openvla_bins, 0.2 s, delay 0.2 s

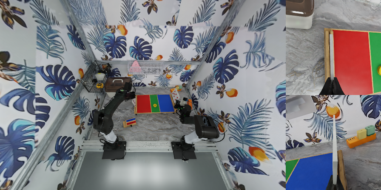R 367 61 910, -9 -67 73, 96 13 24, 4. L -107 18 873, 20 13 97, 97 -19 -18, 4. Camera 899, 1 -63 -78

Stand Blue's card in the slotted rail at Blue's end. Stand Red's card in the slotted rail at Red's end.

128 129 130 127 128 128 0 128 134 134 128 128 128 0
